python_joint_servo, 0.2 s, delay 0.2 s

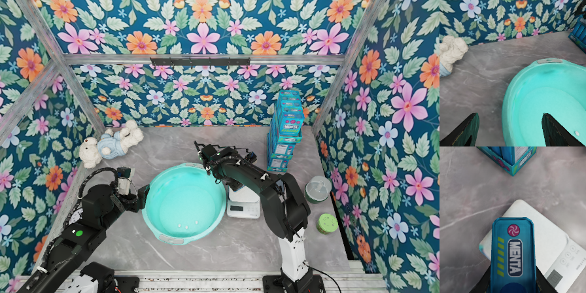R joints 37 114 91 -64 33 92, 366 -145 111, 36 -42 -83, -82 -57 -7, 33. L joints -19 41 30 -13 -1 -1, 280 212 212, 86 -28 -42, -30 -95 0, 69. Camera -112 -61 905, 63 -1 -78, -1 -100 0
right.servo_j([0.651, 1.982, 1.587, -1.114, 0.580, 1.613])
right.gripper.move(0.033)
left.servo_j([-0.334, 0.724, 0.526, -0.228, -0.025, -0.020])
left.gripper.move(0.069)

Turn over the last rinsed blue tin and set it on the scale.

right.servo_j([0.652, 1.985, 1.571, -1.158, 0.601, 1.627])
right.gripper.move(0.023)
left.servo_j([-0.326, 0.725, 0.526, -0.234, -0.025, -0.008])
left.gripper.move(0.070)
